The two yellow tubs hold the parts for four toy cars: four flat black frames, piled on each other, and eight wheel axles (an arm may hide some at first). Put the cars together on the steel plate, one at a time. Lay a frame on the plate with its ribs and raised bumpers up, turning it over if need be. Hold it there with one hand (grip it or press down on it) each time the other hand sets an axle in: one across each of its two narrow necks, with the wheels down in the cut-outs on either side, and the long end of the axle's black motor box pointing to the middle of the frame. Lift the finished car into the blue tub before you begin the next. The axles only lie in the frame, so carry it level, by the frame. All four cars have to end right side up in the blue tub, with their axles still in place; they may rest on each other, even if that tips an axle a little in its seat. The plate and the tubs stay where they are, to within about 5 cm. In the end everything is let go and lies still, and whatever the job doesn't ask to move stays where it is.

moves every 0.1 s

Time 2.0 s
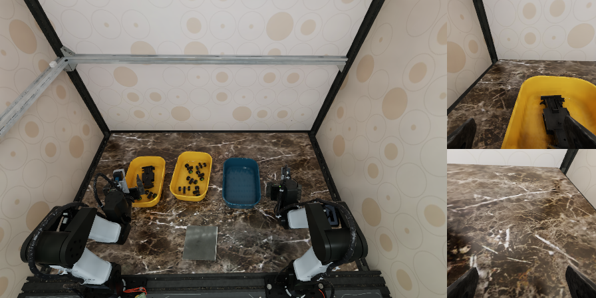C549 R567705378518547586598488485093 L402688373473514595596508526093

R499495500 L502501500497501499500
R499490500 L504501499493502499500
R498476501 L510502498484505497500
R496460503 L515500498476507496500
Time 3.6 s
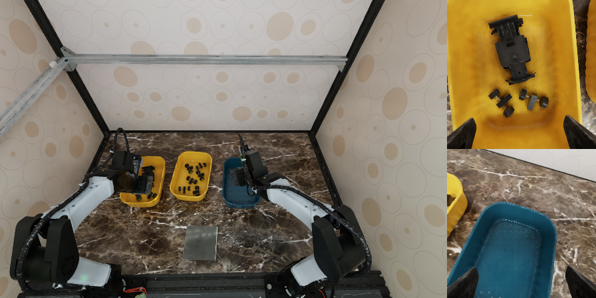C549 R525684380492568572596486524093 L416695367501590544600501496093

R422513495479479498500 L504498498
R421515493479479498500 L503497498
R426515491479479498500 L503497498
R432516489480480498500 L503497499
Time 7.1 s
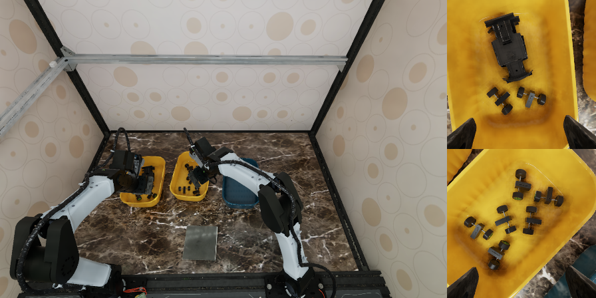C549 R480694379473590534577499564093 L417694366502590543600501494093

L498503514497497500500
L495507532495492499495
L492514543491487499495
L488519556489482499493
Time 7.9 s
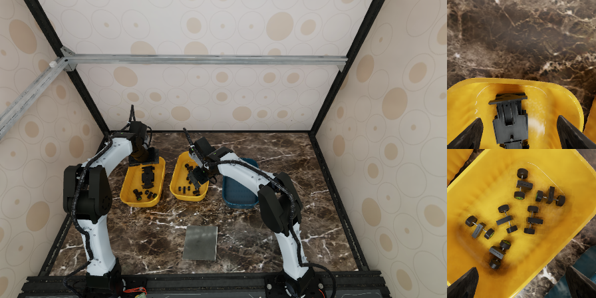C549 R480694378472590533576499565093 L416699401498594533599497515077

L484529505489487501493
L487528492491491502493
L487526492493493502493
L488521494495494502493
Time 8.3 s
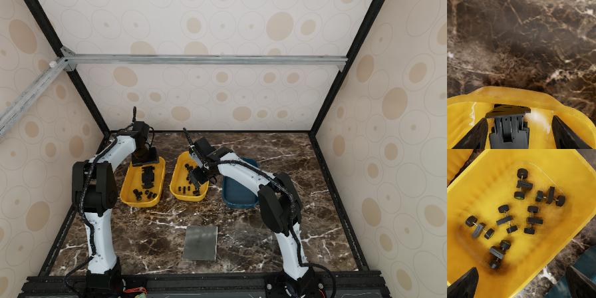C549 R480694378472590533576499565093 L416704402497596527598497520067

L488520494496495502495
L488518494496495502500
L488517494496496502500
L488517494496496502500
L489518494496496502500
L489518494496496502500
L489517494496496502500
L489517494496496502500
L489517494496496502500
L489518494496496502500
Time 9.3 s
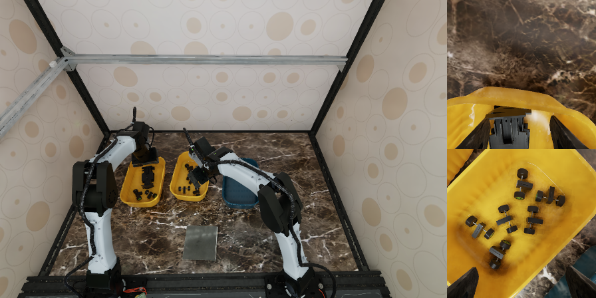C549 R480694378472590533576499565093 L415705402497596527598497521063

L489517494496496502500
L490516494496496502500
L492513494497497502500
L493512494497497502500
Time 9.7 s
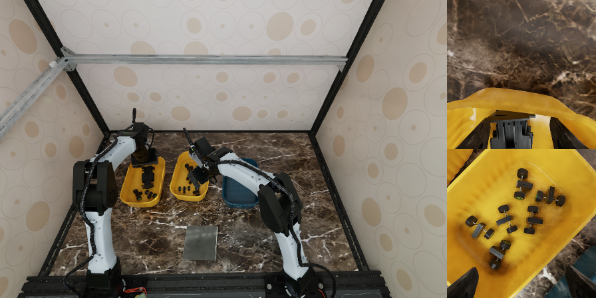C549 R480694378472590533576499565093 L415706402496596526598498522063

L493511495497497502500
L493511495498497501500
L493510495498498501500
L494511495498498501500
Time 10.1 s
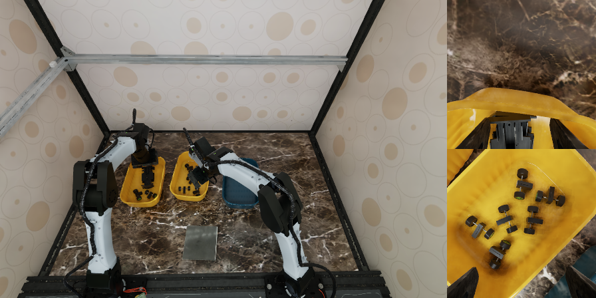C549 R480694378472590533576499565093 L414707402496596526598498522063

L494509495498498501500
L493508496498498501500
L493508496498498501500
L494508495498498501500
L494508496498498501500
L494508496498498501500
L494508495498498501500
L494508495498498501500
L494508496498498501500
L494508496498498501500
L494508495498498501500
L494508495498498501500
L494508496498498501500
L494508495498498501500
L494508495498498501500
L494508495498498501500
L494508495498498501500
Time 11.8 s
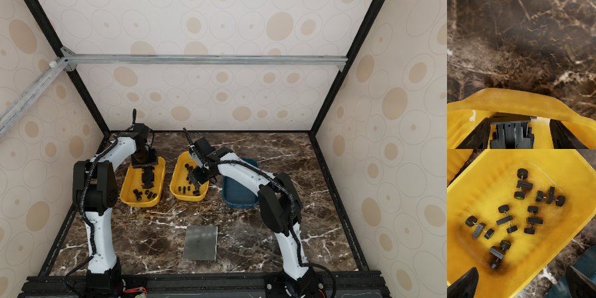C549 R480694378472590533576499565093 L414707402496596526597498522063

L494508495498498501500
L494506496498498501500
L496505496
L498504497
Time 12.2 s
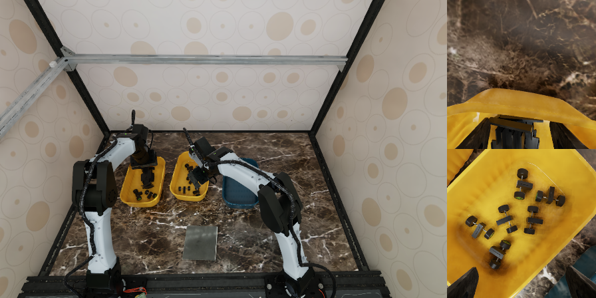C549 R480694378472590533576499565093 L413708402495597526597499523063

L500504497
L500503498
L500503497
L500502498
L500501497
L500498497
L500495497
L500491497
L500487498
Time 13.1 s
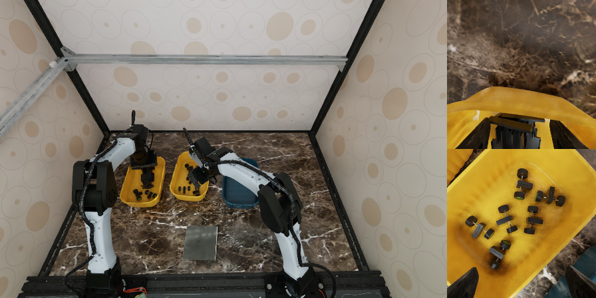C549 R480694378472590533576499565093 L413708401495597524597499524063

L500483499499500500509
L500480501500500500509
L500482501500500500508
L500485500
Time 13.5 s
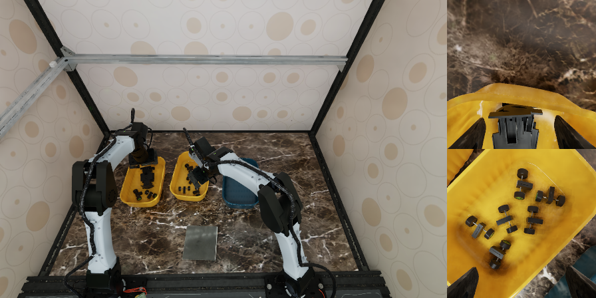C549 R480694378472590533576499565093 L413705401495597524597500524074

L500488500
L500489500
L500490501
L500489502
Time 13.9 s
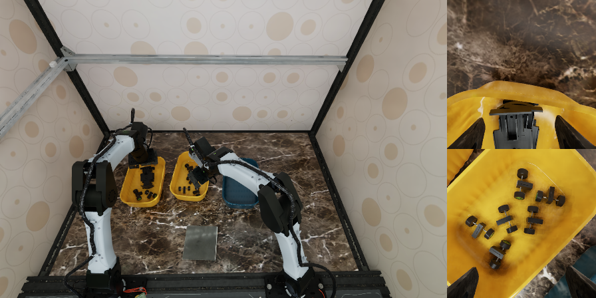C549 R480694378472590533576499565093 L413705400495597523597500524074

L500489502
L500489502
L500490502
L500490502
L500490502
L500490502
L500490502
L500490502
L500492502
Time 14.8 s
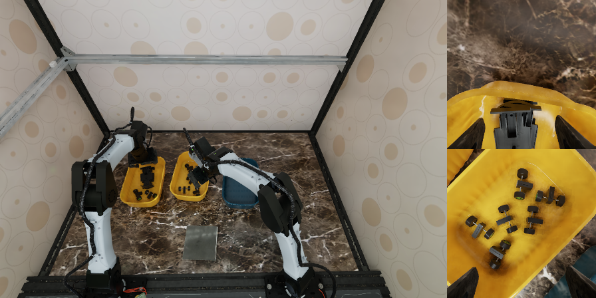C549 R480694378472590533576499565093 L413703401495597523597500524074

L500495501
L500496500
L500497500
L500497500
L500497500
L500497500
L500497500
L500497500
L500497500
L500497500
L500497501
L500497500
L500497499
L500497498
L501498494
L501499491
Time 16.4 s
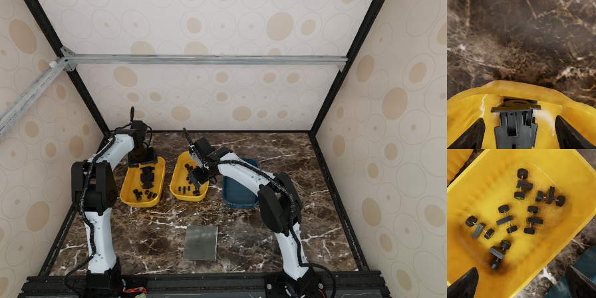C549 R480694378472590533576499565093 L413704400495597522597500524074

L502499487
L503498487
L504497487503499500500
L504497488503499500500
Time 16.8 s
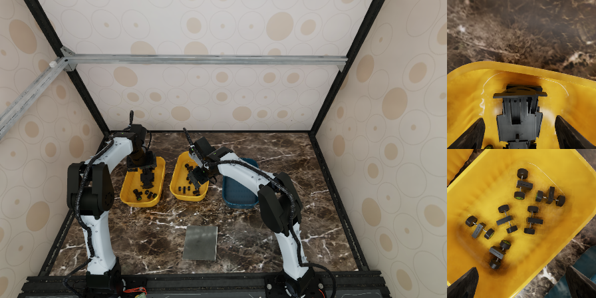C549 R480694378472590533576499565093 L413704395495598521597500524074

L504498488503499500500
L504499489503499500500
L505500488503500501500
L505500488503500501500
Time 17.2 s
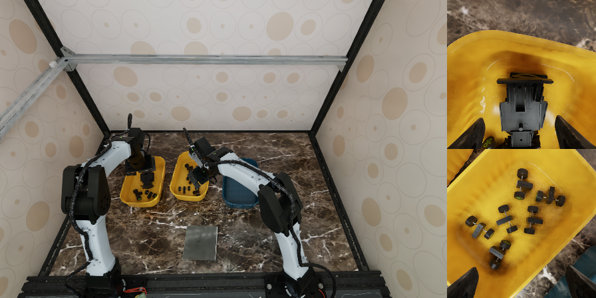C549 R480694378472590533576499565093 L412705390494598521597500526074

L506499487503500501495
L507499487503500500495
L507500487503500500495
L507500487
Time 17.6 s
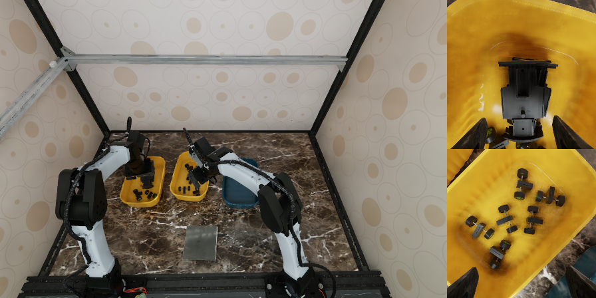C549 R480694378472590533576499565093 L413705385494598521596500526069

L507501487
L507501487
L507501487
L507502487
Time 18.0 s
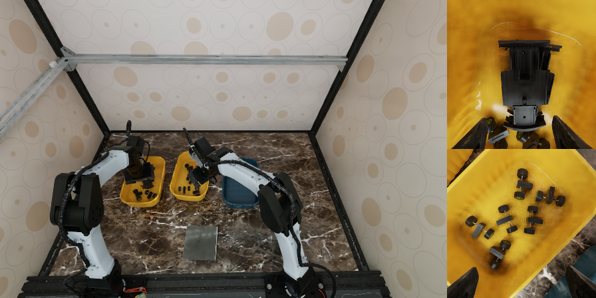C549 R480694378472590533576499565093 L414705380494597522596500527068

L507503488502500501495
L506504489502500501495
L506506492
L505508494
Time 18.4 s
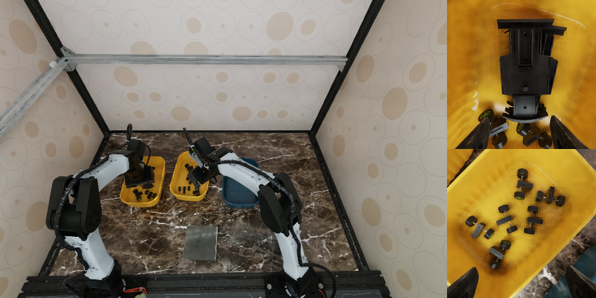C549 R480694378472590533576499565093 L415706376494597522596500527064

L504509498
L504510500
L504508501
L504508500
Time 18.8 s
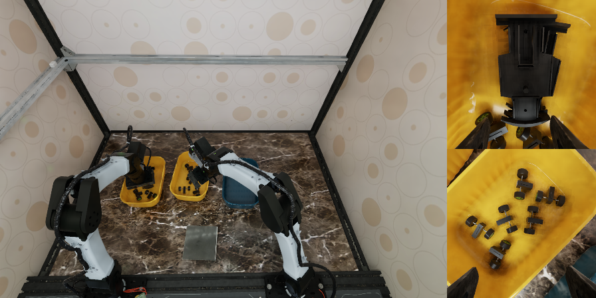C549 R480694378472590533576499565093 L415708376494597523596500527064

L504507499
L504506498
L504505498
L504506498
L504506498
L504505498
L504505497
L504506497
L504506497
L504506497
L504505497
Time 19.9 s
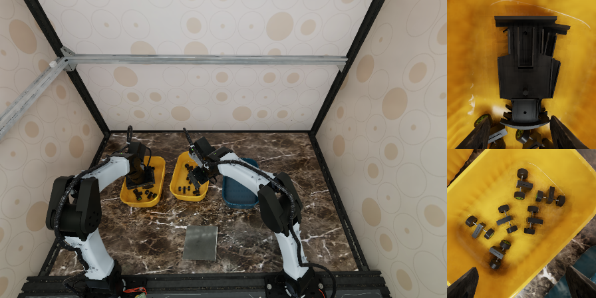C549 R480694378472590533576499565093 L415708377494597524596500527064

L504505498
L503504498
L502503499
L502503499
L502503499
L502504498
L502503498
L502503498
L502503499
L502503499
L502503499
L502503499
L502503499
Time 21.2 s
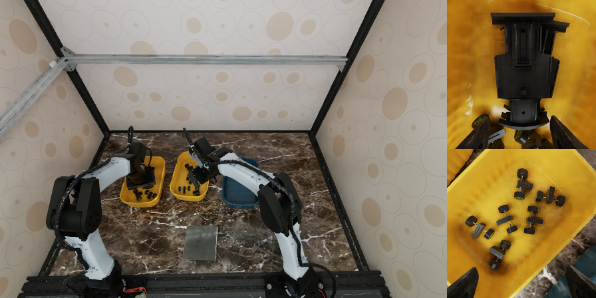C549 R480694378472590533576499565093 L415709377493597524596500527064

L502503498
L501503498
hold
hold
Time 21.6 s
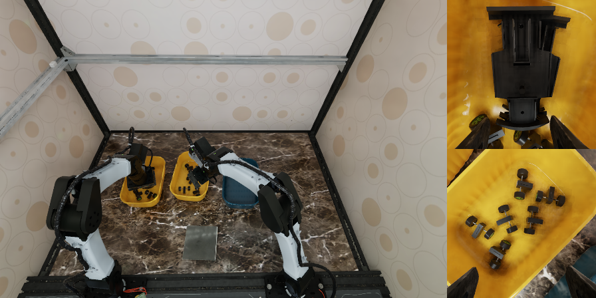C549 R480694378472590533576499565093 L416710376493597523596500527064

hold
hold
L501500500
hold
hold
L502500500
L502500500
L502500500
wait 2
L501500500500500500495
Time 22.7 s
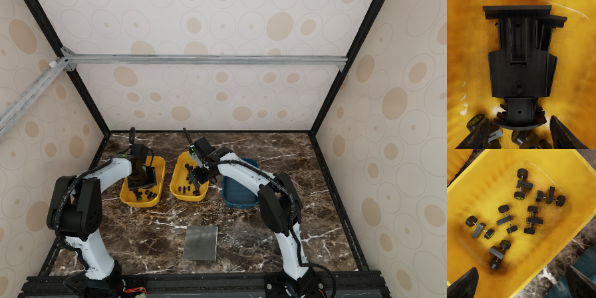C549 R480694378472590533576499565093 L416710376493597524596500527063

L501500500500500500495
L500500500500500500493
L500500500500500500493
L500500500500500500493
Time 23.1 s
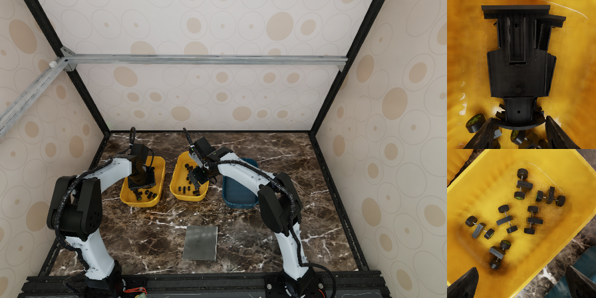C549 R480694378472590533576499565093 L417710376493597524596500527053

L500500500500500500493
L500500500500500500493
L500500500500500500493
L500500500500500500493
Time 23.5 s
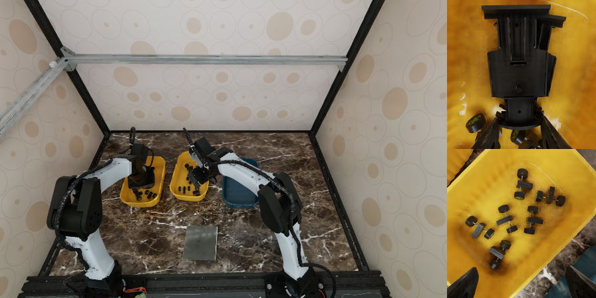C549 R480694378472590533576499565093 L417710376493597524596500527044

L500500500500500500493
L500500500500500500493
L500500500500500500495
L500500500500500499506
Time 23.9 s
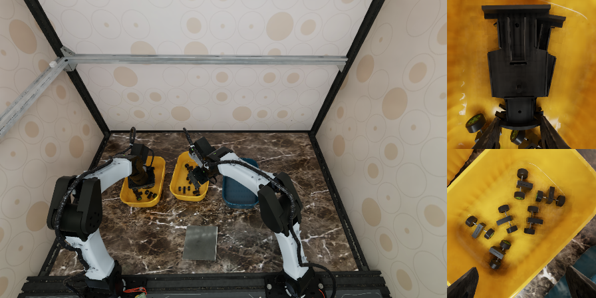C549 R480694378472590533576499565093 L417710376493597524596500527043

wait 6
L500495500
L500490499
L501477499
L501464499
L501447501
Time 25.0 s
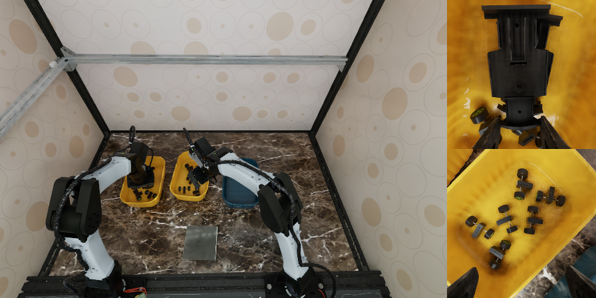C549 R480694378472590533576499565093 L417705376493597523596500527043

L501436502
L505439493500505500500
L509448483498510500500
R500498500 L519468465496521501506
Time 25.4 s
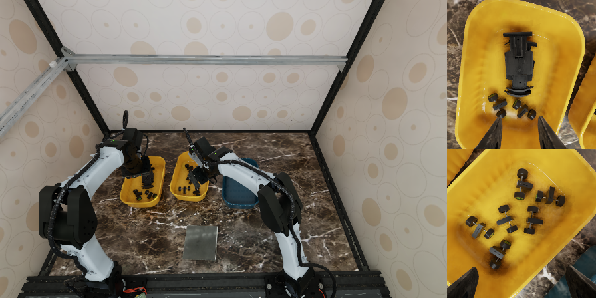C549 R480694378472590533576499565093 L418688376495596527597499523038

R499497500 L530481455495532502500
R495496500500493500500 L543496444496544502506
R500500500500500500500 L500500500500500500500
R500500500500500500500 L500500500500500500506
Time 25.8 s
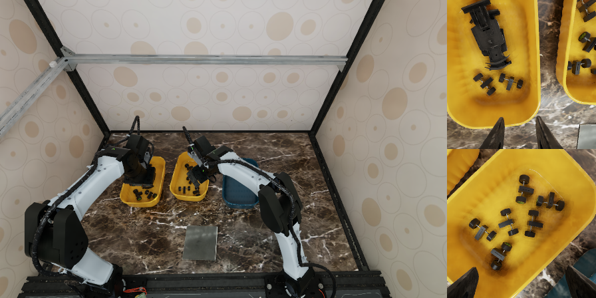C549 R479692379471589534575499566093 L426685366501596526600499500033

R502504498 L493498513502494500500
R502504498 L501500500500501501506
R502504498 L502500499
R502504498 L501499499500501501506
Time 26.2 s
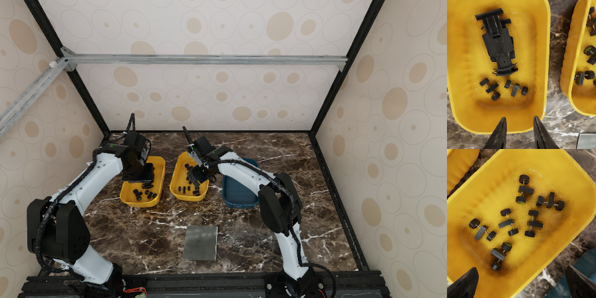C549 R479692379471589534575499566093 L424685368500596527600499503029

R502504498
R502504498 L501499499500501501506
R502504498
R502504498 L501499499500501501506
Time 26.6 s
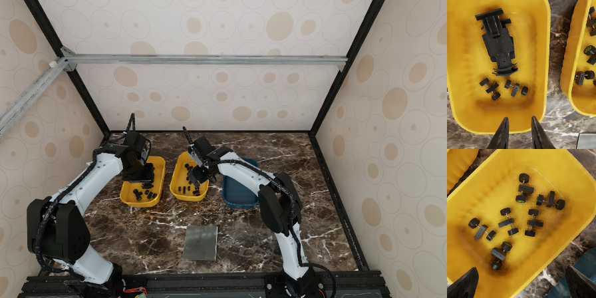C549 R479693379471590534575499566093 L424685368500596527600499503024

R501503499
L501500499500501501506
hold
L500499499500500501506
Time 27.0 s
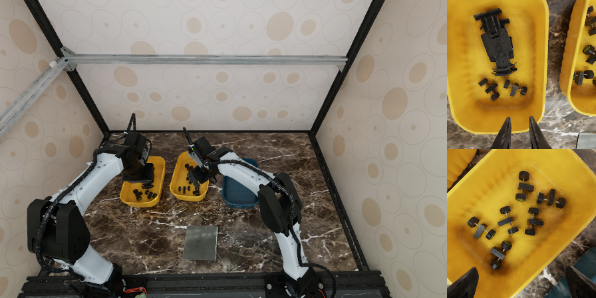C549 R479693378472590533576500566093 L425685368500596527600499503020

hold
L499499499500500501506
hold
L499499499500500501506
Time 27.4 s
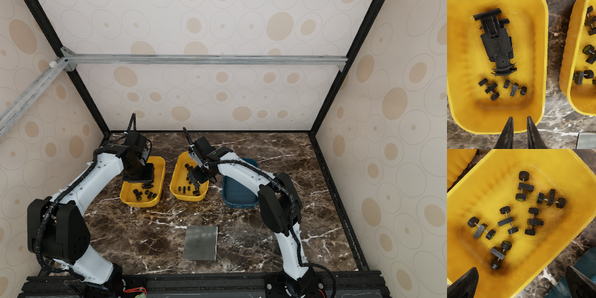C549 R479693378472590533576500565093 L425685368500596527600499503015

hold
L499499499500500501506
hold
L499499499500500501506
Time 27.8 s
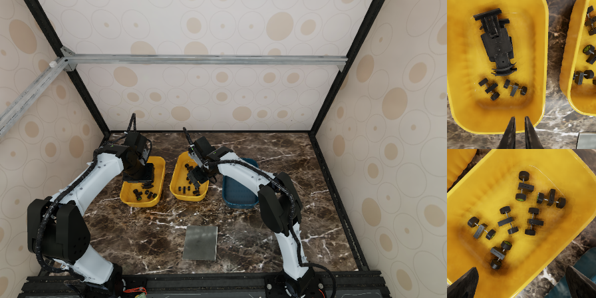C549 R479693378472590533576500565093 L425685368500596527600499503010

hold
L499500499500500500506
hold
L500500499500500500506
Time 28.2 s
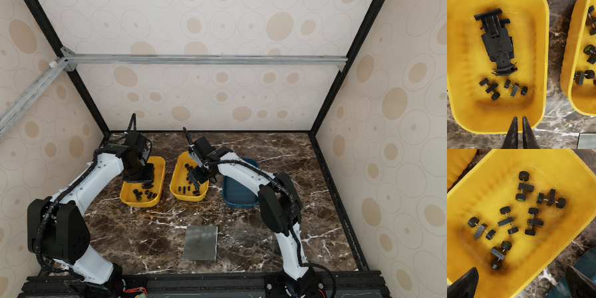C549 R479693378472590534576500565093 L425685368499596527600500503006

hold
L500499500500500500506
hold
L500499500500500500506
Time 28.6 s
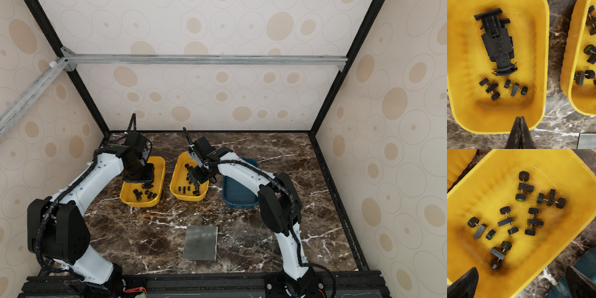C549 R479693378472590534576500565093 L425685368499596527600500503001

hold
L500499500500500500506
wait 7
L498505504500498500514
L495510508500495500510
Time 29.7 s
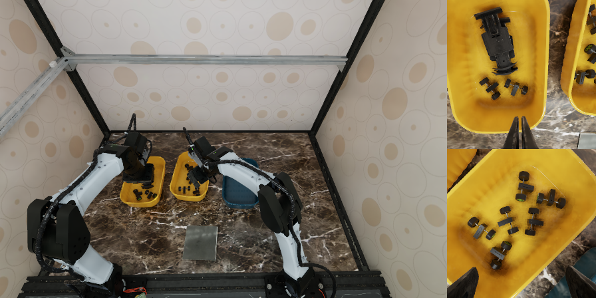C549 R479693378472590534576500565093 L424685368499596527600500503008

L489524519499489499532
L484538528499484499525
L481551534498481499537
L479554535499480499523
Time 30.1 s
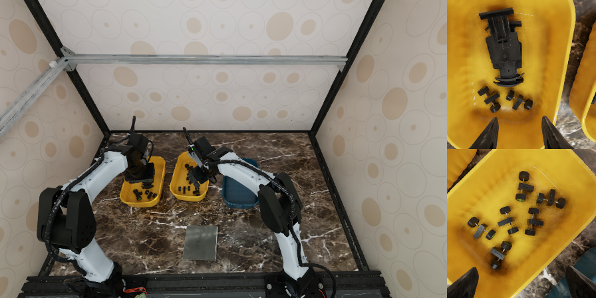C549 R479693378472590534576500565093 L422692372497597524599500513046

L484546527500485499516
L489538520501489500505
L493531512501493500500
L494528507501495500500
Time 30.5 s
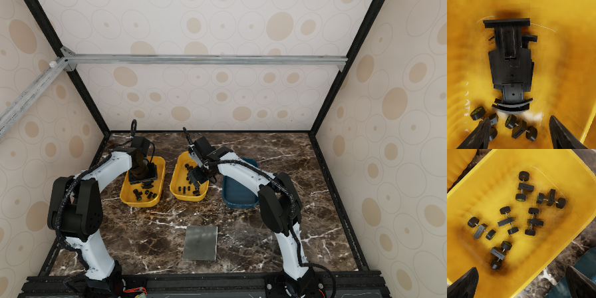C549 R479693378472590534576500565093 L419702379495597525597499524062

L494525504500496500500
L494523503499497500500
L495519503
L494517501
